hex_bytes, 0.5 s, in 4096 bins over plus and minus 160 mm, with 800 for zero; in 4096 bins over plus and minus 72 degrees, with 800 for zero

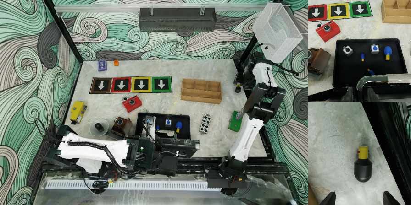R 511 813 606, 10 97 22, 91 1 -42, 57. L -24 637 231, 9 67 74, 99 0 -12, 17. Camera 888, -1 85 52, 100 2 0

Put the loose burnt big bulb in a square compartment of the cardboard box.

83F80584880387A80D6308117EE7F680480280868E
